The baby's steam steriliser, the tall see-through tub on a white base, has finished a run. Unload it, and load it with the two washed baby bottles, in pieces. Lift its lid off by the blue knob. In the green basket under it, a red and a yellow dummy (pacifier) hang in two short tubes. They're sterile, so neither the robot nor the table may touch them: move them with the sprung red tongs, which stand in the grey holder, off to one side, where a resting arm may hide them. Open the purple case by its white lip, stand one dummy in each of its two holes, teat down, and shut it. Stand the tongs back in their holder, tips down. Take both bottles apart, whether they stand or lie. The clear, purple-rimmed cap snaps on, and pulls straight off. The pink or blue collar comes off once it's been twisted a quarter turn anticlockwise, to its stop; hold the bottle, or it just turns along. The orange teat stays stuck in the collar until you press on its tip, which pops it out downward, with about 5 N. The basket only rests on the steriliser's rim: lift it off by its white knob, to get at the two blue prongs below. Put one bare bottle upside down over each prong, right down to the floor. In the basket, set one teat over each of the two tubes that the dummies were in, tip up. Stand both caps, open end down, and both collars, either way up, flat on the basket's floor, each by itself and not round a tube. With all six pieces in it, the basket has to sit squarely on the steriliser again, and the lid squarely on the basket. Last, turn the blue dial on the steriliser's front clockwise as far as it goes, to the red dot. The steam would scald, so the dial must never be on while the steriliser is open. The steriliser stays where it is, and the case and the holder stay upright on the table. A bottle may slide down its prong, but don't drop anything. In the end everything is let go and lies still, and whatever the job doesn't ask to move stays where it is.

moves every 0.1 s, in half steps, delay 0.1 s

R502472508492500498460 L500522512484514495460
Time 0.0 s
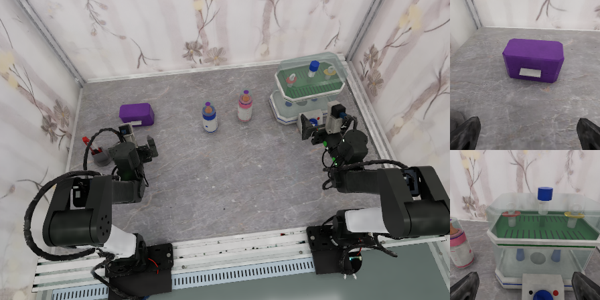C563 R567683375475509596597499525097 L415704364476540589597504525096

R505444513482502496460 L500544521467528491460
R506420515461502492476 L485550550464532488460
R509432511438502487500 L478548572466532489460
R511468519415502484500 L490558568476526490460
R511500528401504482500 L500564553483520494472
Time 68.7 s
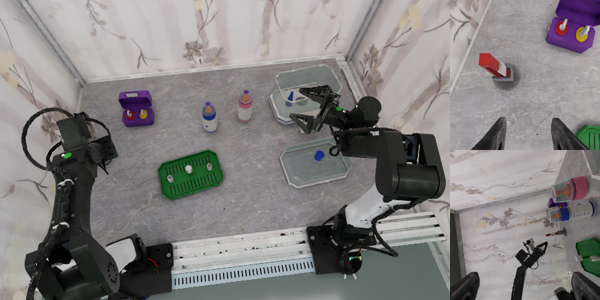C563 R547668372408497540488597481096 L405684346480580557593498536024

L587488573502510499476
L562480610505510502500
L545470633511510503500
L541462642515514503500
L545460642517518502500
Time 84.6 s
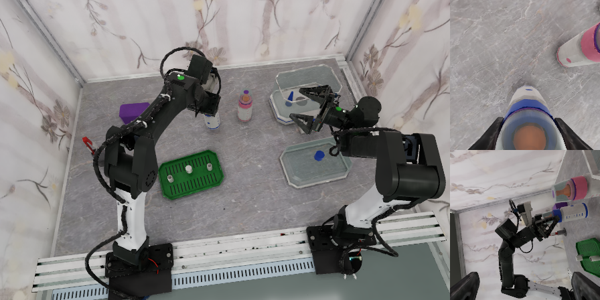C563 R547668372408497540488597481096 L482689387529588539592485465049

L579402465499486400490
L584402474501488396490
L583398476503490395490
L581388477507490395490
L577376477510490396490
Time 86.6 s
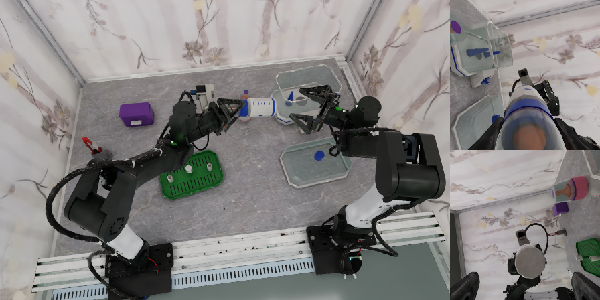C563 R547668372408497540488597481096 L507663367585505552515402485049

L504498500
hold
L503504501
L503504501
L503504501
L503504501
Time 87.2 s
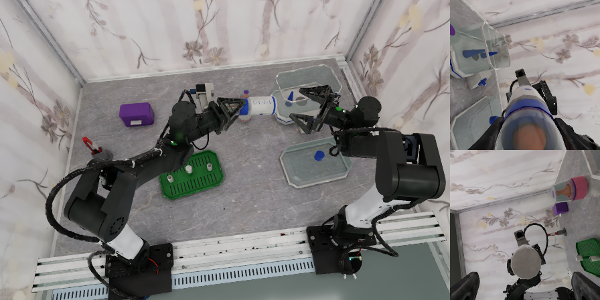C563 R547668372408497540488597481096 L507662367585504552514402484049

L501504502
L501504502
L501504502
L501504502
hold
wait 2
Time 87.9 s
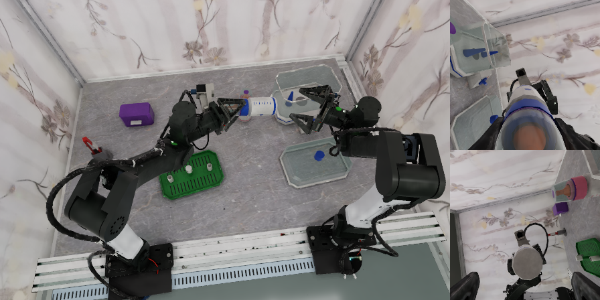C563 R547668372408497540488597481096 L507662367586504551514402484049

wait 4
R476498498
R451496495502498503500
R430494494
R430492494500502504500
R456494499500508504500
R465492503499510503500
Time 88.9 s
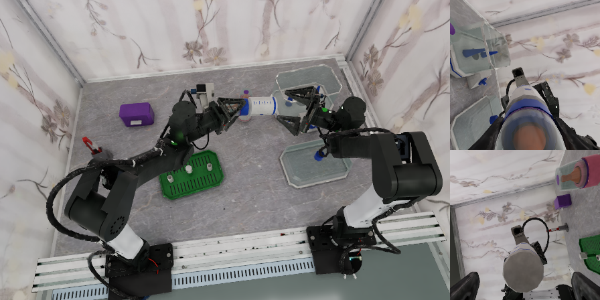C563 R534668370407496536488597480096 L507662367586504551514402484049

R472490507501512502500
R468488504501510502500
R480492505501508502500
R487494505503506501500
R489494504
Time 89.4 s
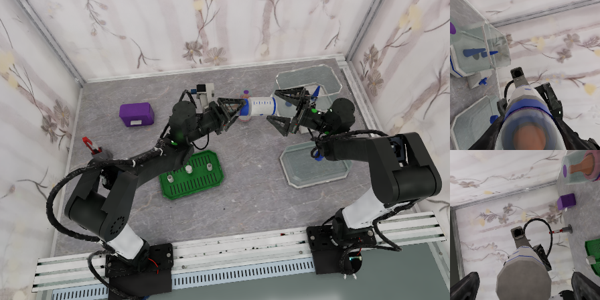C563 R528667370408495539486597480096 L507663367586504551514402484049

R484492500
R481492499
R484490500
R484488500
R488486500
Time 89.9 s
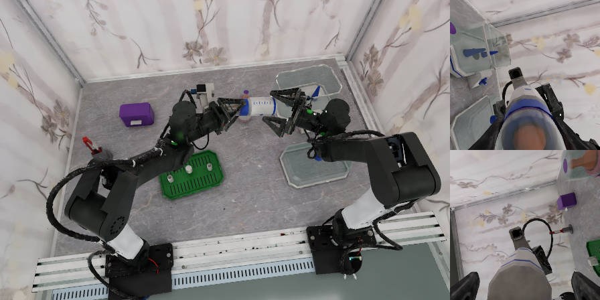C563 R525667369408495539486597479096 L507663367586504551514402484049

R494486501
R499488503
R500488504
R499490503
R499490503
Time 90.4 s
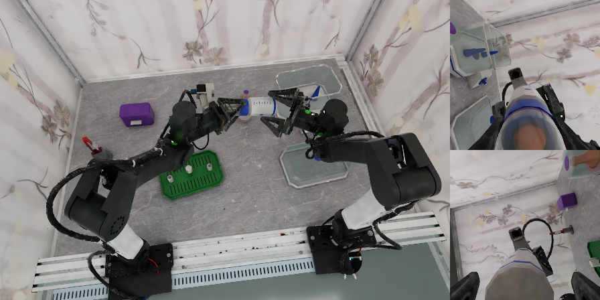C563 R524667369408496539486597479096 L507663367586504551514402484049

R498488501
R500490500
R500492500
R499496503
hold
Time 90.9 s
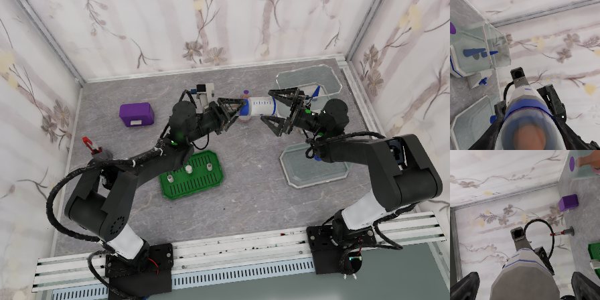C563 R524666369409495540486597482096 L507663367586504551514402484049

hold
hold
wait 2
R499502498500496504500
R498500497501492511500
R498506497500492512500
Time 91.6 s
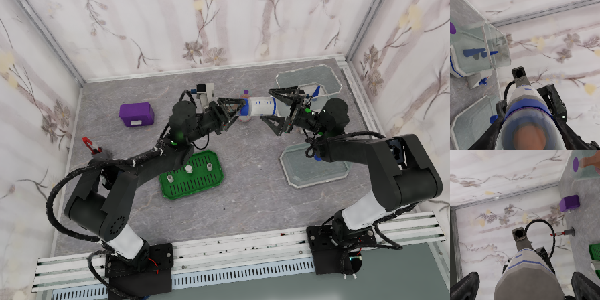C563 R524665370408493540485597483096 L507663367586504551514402484049

R498512497497492511500
R499510494496494509500
R499508494497494506500
R501508493496494505500
R501508493497496504500
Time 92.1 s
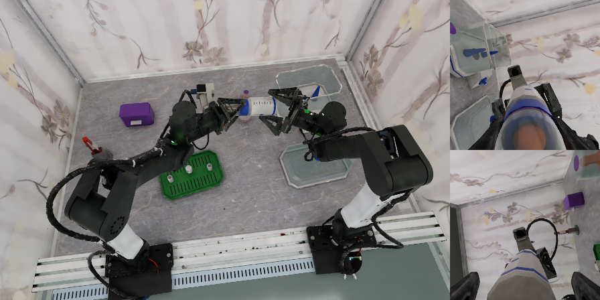C563 R523666370408489538481597482096 L507663367586504551514402484049

R501510493497496502500
R502510495
R502512495494496501500
R500512496494498501500
R501510497
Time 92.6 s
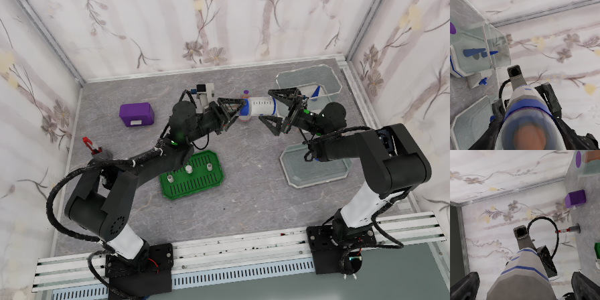C563 R523667370408489536481596481096 L507663367586504551514402484049

R503508496
R502506499
hold
hold
hold
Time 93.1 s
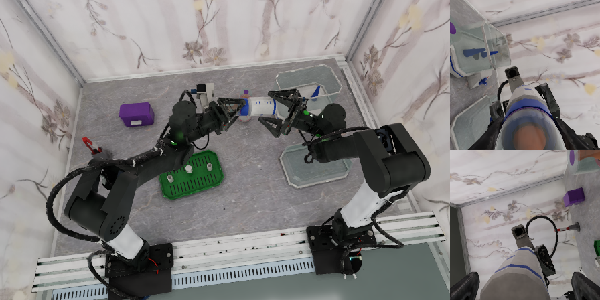C563 R523668370407489536481596480096 L507663367586504551514402484049

hold
R500500500500500500460
R500500500500500500460
R500500500500500500464
R500502500499500498484 L500494500
R499504498499498498488 L500492500
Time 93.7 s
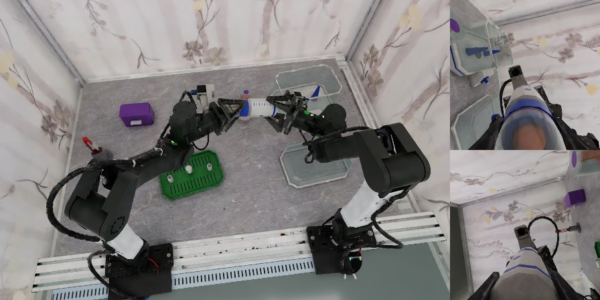C563 R523667370408488537480596481053 L507664367586506551515402486049

R499504498499498498488 L500492500
R499504498499498498488 L500492500
L498492501502498499514
L498492501502498499514
L498492501502498499511
hold
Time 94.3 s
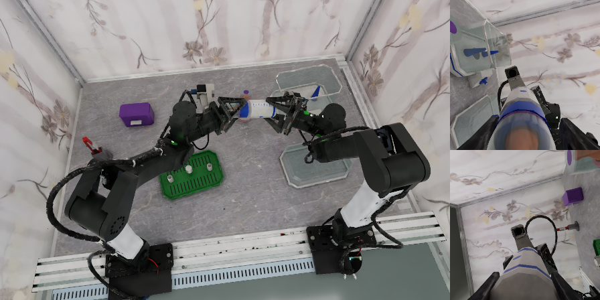C563 R523668369407490536481596479053 L507663367586505551515402485061

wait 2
L491496500498508505500
L479496500496518509500
L477496497494524515500
L475496491494528515500
L480500484493528516500
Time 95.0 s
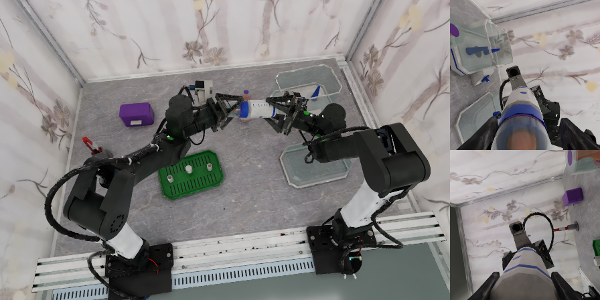C563 R523668369407489536481596480053 L504662369588509546517403485061

L485504477493530516500
L488506475492528514500
L488508475491526512500
R499498503 L488510475490524510500
L488510475490524510500
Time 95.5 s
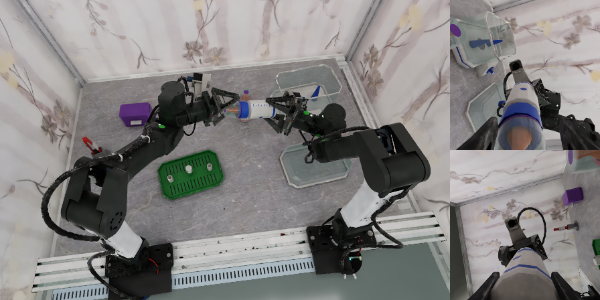C563 R523668369407489535481596480053 L502660369592515535522404484061

R502498503 L489512476490522510500
R502498503 L491518475487520510500
R502496503 L492526477487518510500
R499496503 L492532477484516509500
R501496502 L494532478483514507500
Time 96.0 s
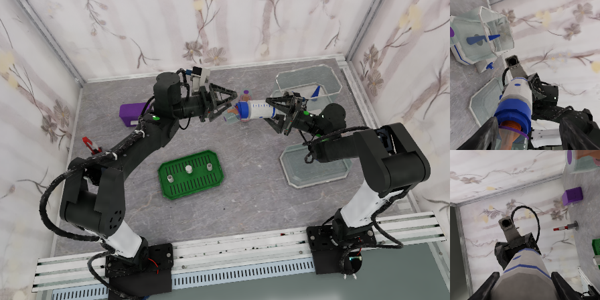C563 R523668369407490535482596479053 L500657368594517529523405480061

R501496502 L495534480482512505500
R502496503 L496534481482510505500
R501496502 L496534481482510505500
R501496502 L497534483482508505500
R501496502 L498530485484508504500
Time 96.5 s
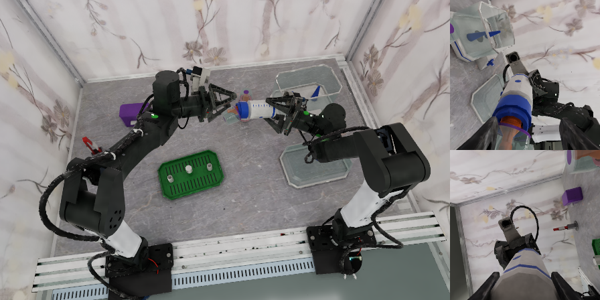C563 R523668369407490535482596479053 L500658367595519526524405481061

R501496502 L500526488486506503500
L501520493489504501500
L499514498494500501500
L499510503
L499508503
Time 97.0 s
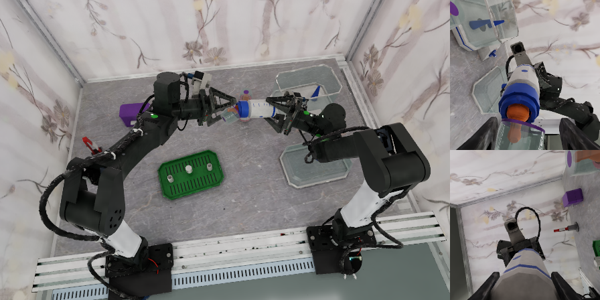C563 R523668370408490537481596480053 L500661365595521522525404486061

L499506503
L499504503
L499504503
L499504503
L499504503
L499504503
L499504503
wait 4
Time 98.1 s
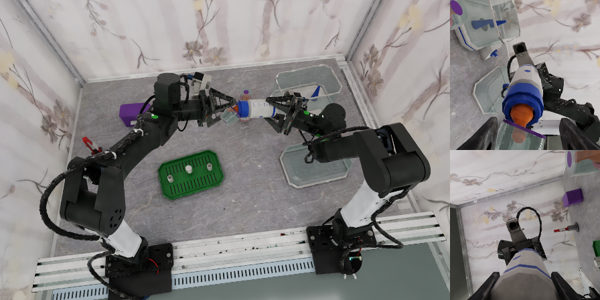C563 R523668370408490537481596480053 L500661365595522523525404487061

hold
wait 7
L501504497
L502510495501502497500
L502514495
L503510496
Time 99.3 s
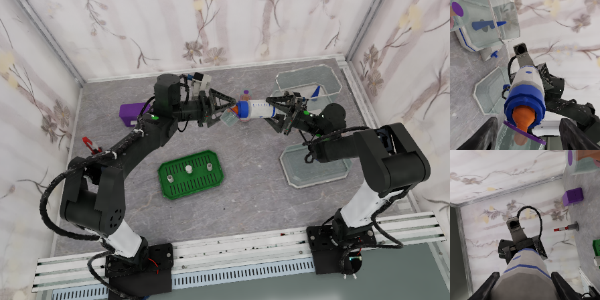C563 R523668369407489536481596480053 L500663365595521523525404486061

L503502496
L503498496
L503498496
L503498496
L503498496
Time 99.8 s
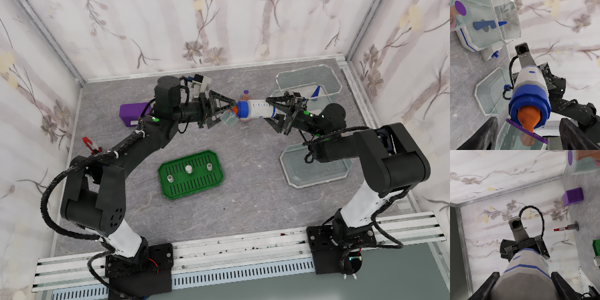C563 R523668369407489536481596480053 L500663365595520523524404486061

L503498496
L503498496
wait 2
L501498497500502500474
L501498497500502500474
L499498498500502500486
L499498498500502500491
L501500497500502500491
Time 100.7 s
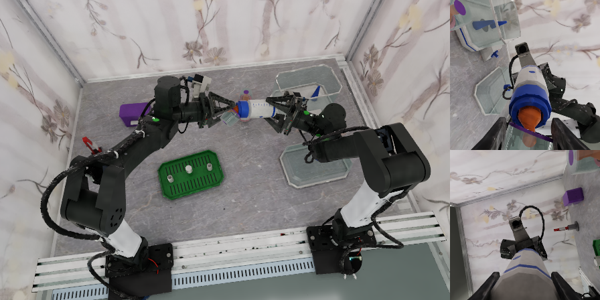C563 R523668369407489536481596480053 L500663365595520523524404486045

L501498497500502500491
L486496496
L471492493
L442486487
L414482482
L393470468496500505490
L389460457494502506490
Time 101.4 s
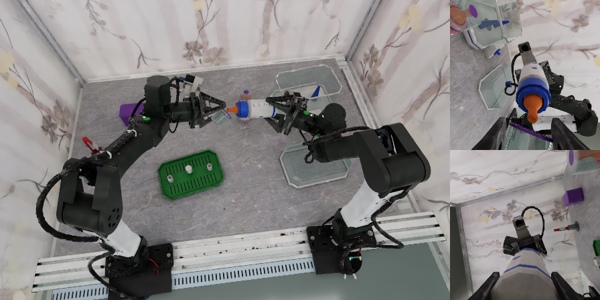C563 R523668369407489536481596480053 L488662365595520523524404488045

L405490450484494532490
L422520452474484556490
L435552449468478573490
L431580447462472583490
L424596446460470589490
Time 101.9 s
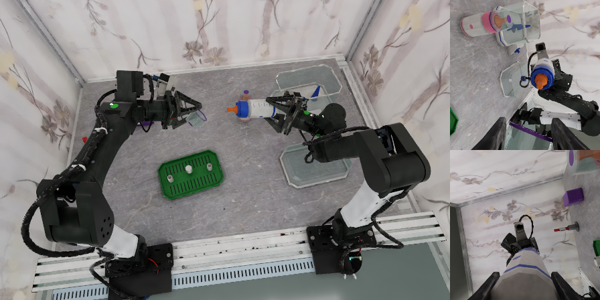C563 R523668369407489536481596480053 L473663361585546527548412501045

L420596447462472592490
L416588449465470593490
L413582451467468592490
L408580451467466592490
L405578453464464591490
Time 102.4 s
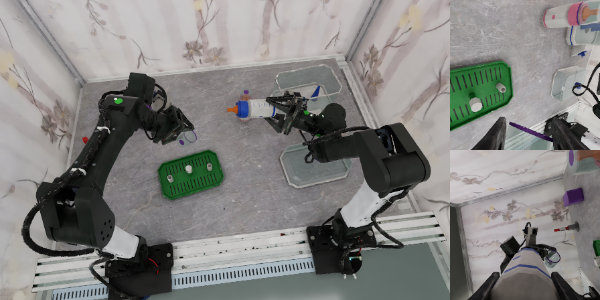C563 R523668369407489536481596480053 L465677353552582523579443523045

L408576460467464588490
L415576463467466585490
L432588474475474567490
L447596486485480550490
L453600483489486534490
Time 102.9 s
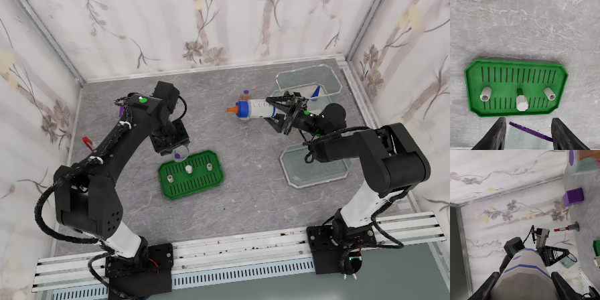C563 R523668369407489536481596480053 L456694348510599511590486541045

L458600478490488526490
L468564484493492520490
L475532493498494517490
L479512496499496514490
L478510489497496515490
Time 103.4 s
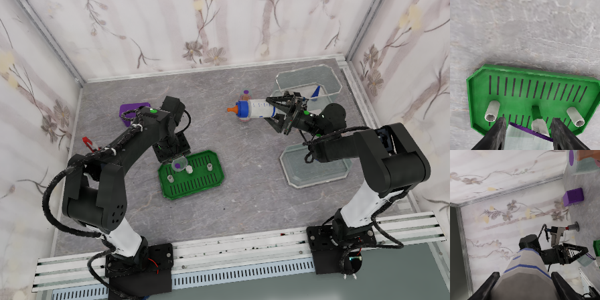C563 R523668369407489536481596480053 L454705347505600508590492543045

L475510484494496515490
L474510482493496516490
L476510481494496515490
L481506483494496510490
L488504486495498507490
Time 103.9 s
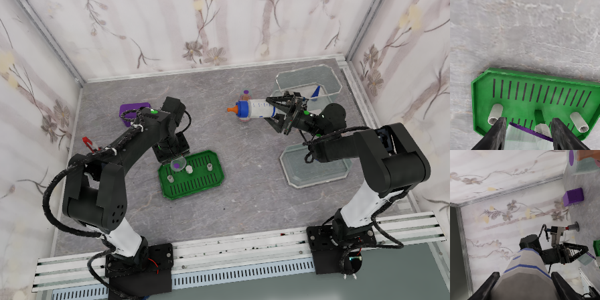C563 R523668369407489536481596480053 L452706346500600508589497545045

L496500493
L498498497
hold
hold
hold
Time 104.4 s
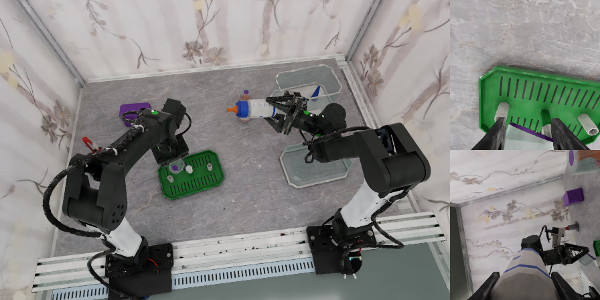C563 R523668369407489536481596480053 L451707345498600507589499545045

hold
L503512505
L503526510503498498490
L502538508
L501542506
L503536510
L505522513
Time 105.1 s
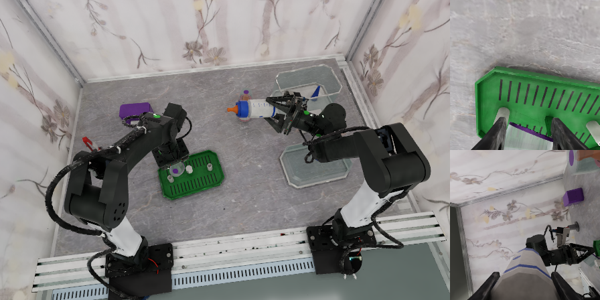C563 R523668369407489536481596480053 L450712344497600505589500546045

L504518511
L503518510504498500490
L502522503502500499490
L502522503
L501524502500500500490
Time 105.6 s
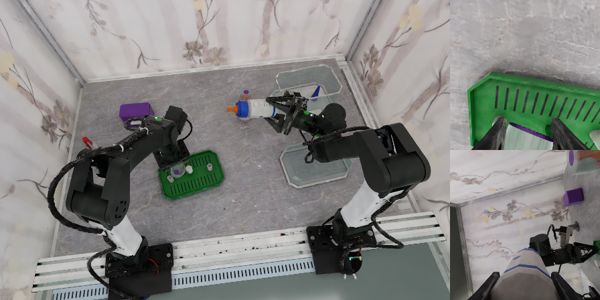C563 R523668369407489536481596480053 L450715344497600506589500546045

L502518503
L503512505
L503506505
L503506505
L503506505
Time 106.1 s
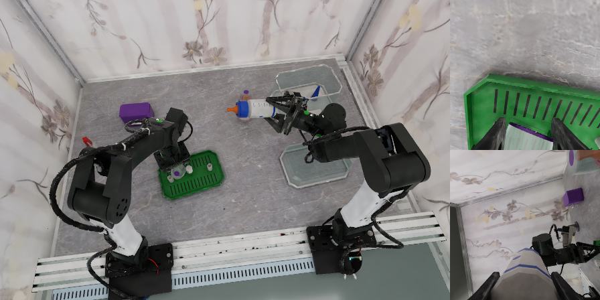C563 R523668369407489536481596480053 L450717344497600505589500546045

L502506503
L502504503
hold
hold
hold
L501502502500500500514
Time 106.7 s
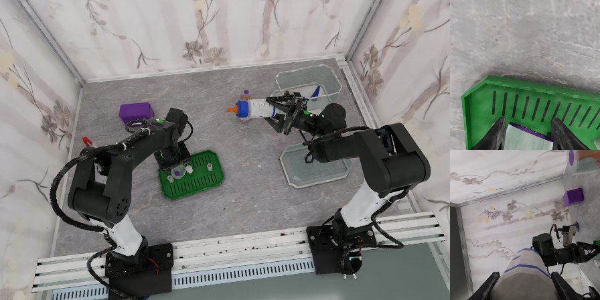C563 R523668369407489536481596480053 L451717345497600506589500546045

L501502502500500500511
L500502500500500500508
hold
hold
hold
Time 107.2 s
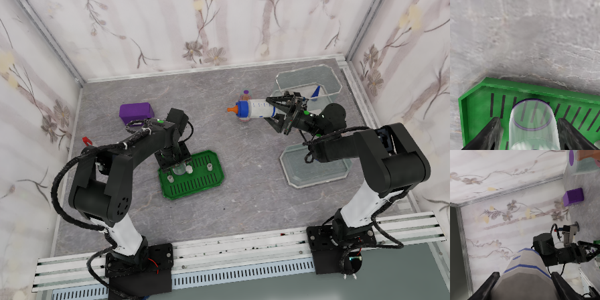C563 R523668369407489536481596480053 L451718345497600506589500546056

L499470498
L499446498
L500414496502502495500
L503388496506506490500
L515364482511520471500
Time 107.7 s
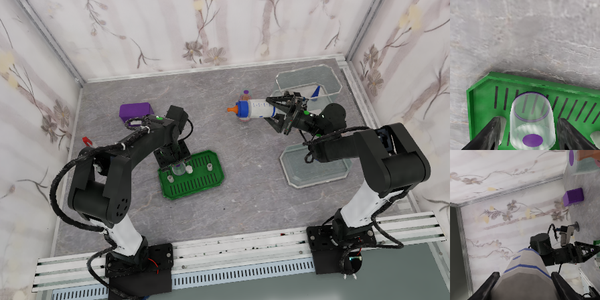C563 R523668369407489536481596480053 L451711345498600506589499546056

L529352465515534453500
L530350460522544442520
L533352465529550438520
L538360474538556437511
L542366481544558439500
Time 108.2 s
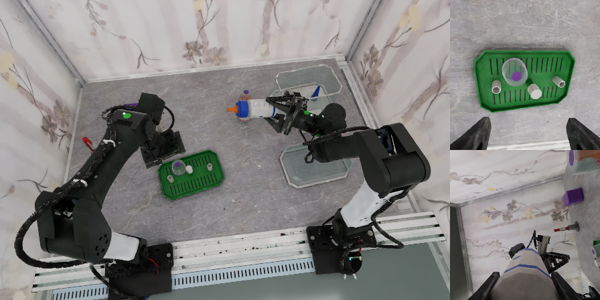C563 R523668369407489536481596480053 L453686340529594518591468526075

L545374486549560440500
L548374491554560442500
L553376505561560445500
L559376515566558447500
L568380531574558447500
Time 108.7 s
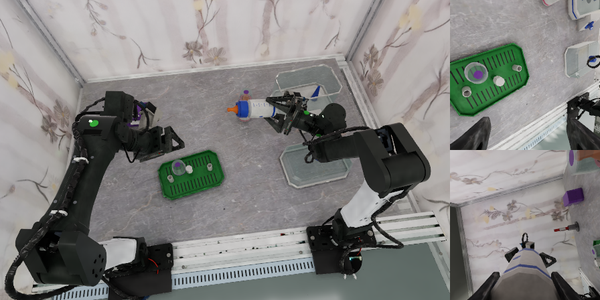C563 R523668369407489536481596480053 L459670338561575525579439490076

L572384542579558449500
L578398557584558450500
L579414568586556454500
L586440580586556456500
L593456583588556460500
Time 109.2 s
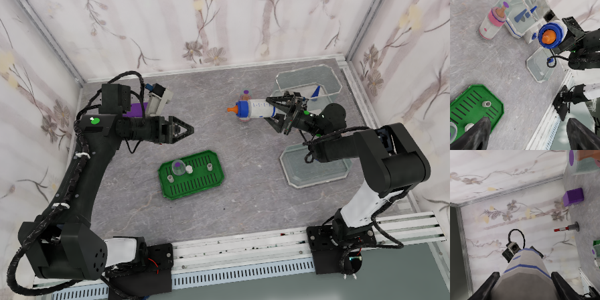C563 R523668369407489536481596480053 L471661349584547527554434447076

L599466582578550463500
L600468577570542465500
L594468553552532473500
L586472530537524479500
L555464513528516484500
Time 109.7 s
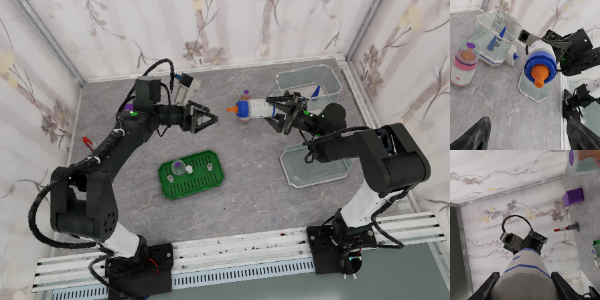C563 R523668369407489536481596480053 L489666362594529518532445423076

L529458507524512486500
L510458506522508490500
L503464505518506492500
L502468503516506491500
L501468502514506492500
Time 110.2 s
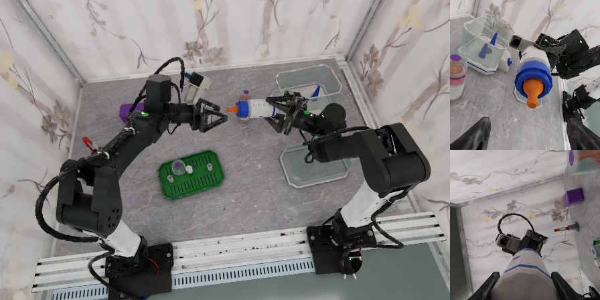C563 R523668369407489536481596480053 L493664363595526517528448420076

L503472501512506493500
L500478500509506495500
L500482500507504496500
L499486503506502499500
L499492503
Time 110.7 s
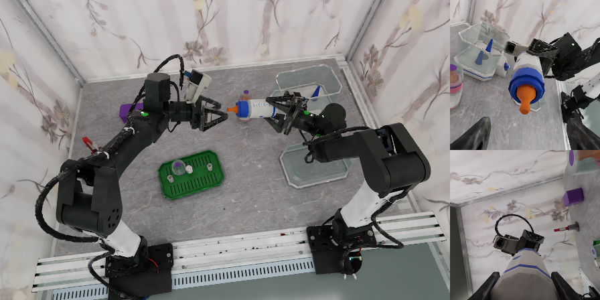C563 R523668370407489536481596480053 L494661362596522515524450417076

L499496503
hold
hold
hold
L518504508
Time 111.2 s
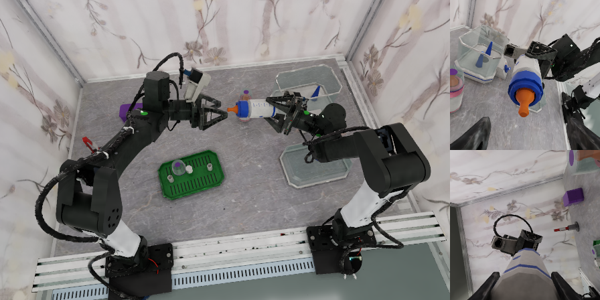C563 R523668370407489536481596480053 L494660363597522515524452416076

L537506516499498498500
L536508514
L542512513
L542510513
L543510515
